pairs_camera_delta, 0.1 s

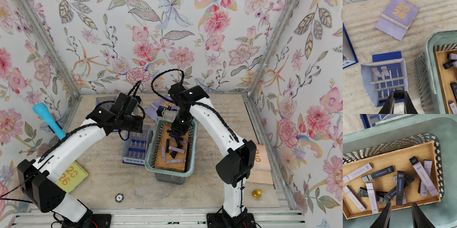R 30 77 792, -18 56 81, 41 -70 58, 29. L -147 44 810, 24 11 96, 95 18 -26, 12. Camera 884, -1 -63 -78

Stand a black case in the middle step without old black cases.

R: position x=+12 y=+12 z=+4 rotation rx=-1.3 ry=+5.0 rz=-0.9 grip=-1 | L: position x=-28 y=+22 z=+25 rotation rx=+2.3 ry=-10.3 rz=-5.3 grip=-5
